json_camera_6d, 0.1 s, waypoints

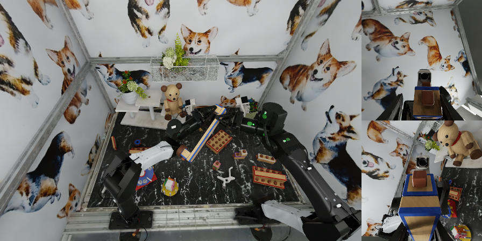R 156 -6 626, -88 -23 41, 33 33 88, 31. L 143 -42 653, 83 -56 -8, -31 -34 -89, 47. Camera 884, 0 -65 -76
{"right": {"position": [0.156, -0.006, 0.626], "rotation": [0.344, -0.914, 0.215, 0.329, 0.331, 0.884], "gripper": 0.031}, "left": {"position": [0.143, -0.042, 0.653], "rotation": [-0.467, -0.758, 0.454, -0.312, -0.339, -0.887], "gripper": 0.047}}

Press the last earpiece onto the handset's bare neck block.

{"right": {"position": [0.155, -0.009, 0.626], "rotation": [0.341, -0.916, 0.212, 0.321, 0.326, 0.889], "gripper": 0.000}, "left": {"position": [0.122, -0.032, 0.649], "rotation": [-0.443, -0.772, 0.456, -0.329, -0.333, -0.884], "gripper": 0.048}}
